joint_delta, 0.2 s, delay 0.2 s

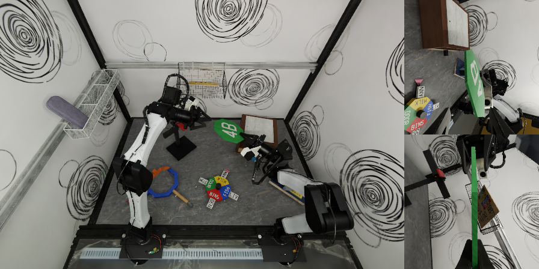R joints 6 82 35 62 -47 -61, 361 -137 287, 57 81 17, 15 -31 94, 4. L joints -19 112 123 -59 55 -37, 394 31 343, 11 -90 -42, -14 -43 89, 49. Camera -137 52 894, 64 -1 -77, 0 -100 1

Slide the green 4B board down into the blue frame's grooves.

R500495501508484523496 L507537522452618378501
